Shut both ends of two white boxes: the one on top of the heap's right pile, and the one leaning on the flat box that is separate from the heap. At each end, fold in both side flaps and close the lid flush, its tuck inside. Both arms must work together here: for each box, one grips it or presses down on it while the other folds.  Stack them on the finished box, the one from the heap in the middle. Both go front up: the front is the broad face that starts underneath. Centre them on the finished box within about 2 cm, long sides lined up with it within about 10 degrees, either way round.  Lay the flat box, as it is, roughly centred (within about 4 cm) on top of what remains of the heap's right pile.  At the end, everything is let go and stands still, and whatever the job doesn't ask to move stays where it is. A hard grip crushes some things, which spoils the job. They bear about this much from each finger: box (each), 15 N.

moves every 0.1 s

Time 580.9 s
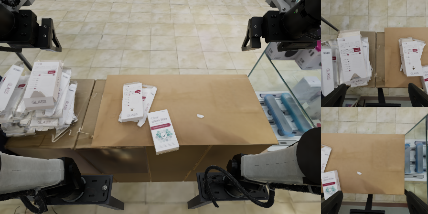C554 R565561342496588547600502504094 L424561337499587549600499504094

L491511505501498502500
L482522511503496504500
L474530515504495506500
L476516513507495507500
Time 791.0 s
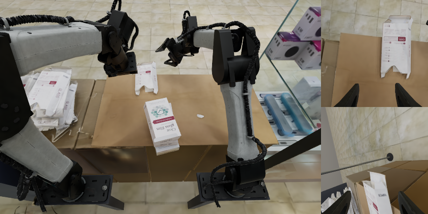C554 R500623413428561533558579483070 L467606367500587550599492513055

R499504501499499504500
R499503501499499504500
R500504500498500504500
R500504500498500504500
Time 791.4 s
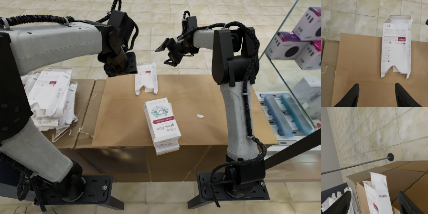C554 R499623414427559533557580483070 L467606367500587550599492513055

R500504500498500503500
R501505499
R501503499
hold
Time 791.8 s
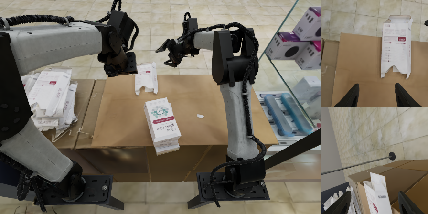C554 R499624414425558532556581482070 L467606367500587550599492513055

hold
hold
R495504497499499499500 L488492500
R489508494499498499500 L477482500
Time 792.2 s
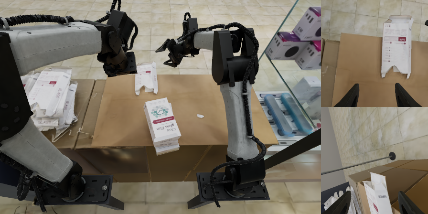C554 R499624414425558532555581482070 L465606367500587549599492513055

R487510493498497499500 L473478499
R485513491498497499500 L470473496500500500508
R482515489497496499500 L470474492499502500508
R481513489497496499500 L474480490498502500500
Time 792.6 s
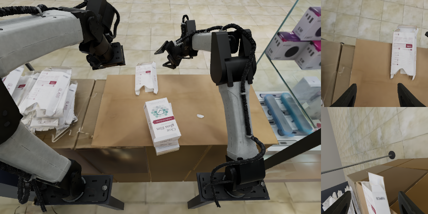C554 R498626413425559530556581481070 L456598368499586551598492516062

R480514488497496499500 L472481488498502500500
R481514488497496499500 L472480485498503500500
R483512489498496499500 L475482486498503500500
R483512489498496499500 L474480485499503500507
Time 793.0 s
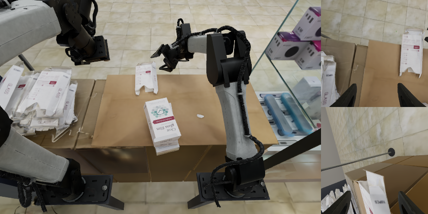C554 R493630410424560526557580481070 L444591365498586551598492518064

R483512489498496499500 L474480483499503499507
R485511489498496499500 L477483483
R485511489498497499500 L476481480500502499505
R486510490498497499500 L477480478
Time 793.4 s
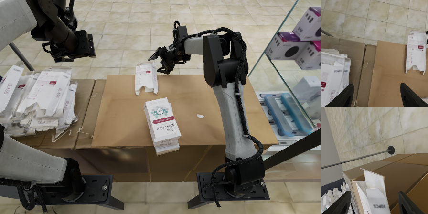C554 R490632408424560524557580481070 L434585360497586552598492519072

R488509490498497499500 L479483479
R489510491498497499500 L478482478501502500500
R491509491498498499500 L479482476
R492508492498498499500 L483485477
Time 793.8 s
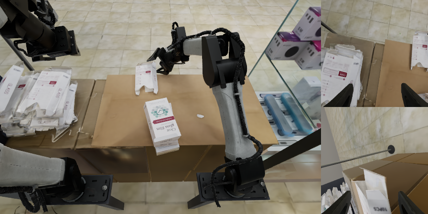C554 R489633408424560523558580482070 L425578354496585553598492521073

R492508492498498499495 L482483475501502500507
R492508492498498499495 L483484472501502500507
R493507492498498499495 L486486473
R493506493498498499495 L486484471502502500500
